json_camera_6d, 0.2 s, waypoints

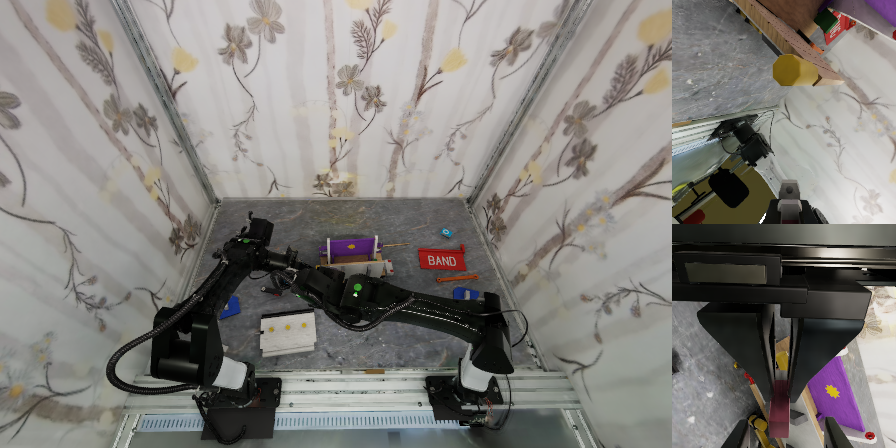R -44 144 742, -26 -13 96, 31 -95 -5, 41. L -63 139 777, 89 30 35, 34 -94 -6, 11. Camera 893, 1 -64 -77
{"right": {"position": [-0.044, 0.144, 0.742], "rotation": [-0.916, -0.279, -0.288, 0.306, -0.951, -0.050], "gripper": 0.041}, "left": {"position": [-0.063, 0.139, 0.777], "rotation": [-0.315, -0.173, 0.933, 0.340, -0.939, -0.059], "gripper": 0.011}}

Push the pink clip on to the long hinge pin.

{"right": {"position": [-0.044, 0.144, 0.742], "rotation": [-0.916, -0.291, -0.277, 0.316, -0.947, -0.051], "gripper": 0.042}, "left": {"position": [-0.065, 0.139, 0.780], "rotation": [-0.322, -0.169, 0.932, 0.341, -0.939, -0.052], "gripper": 0.000}}
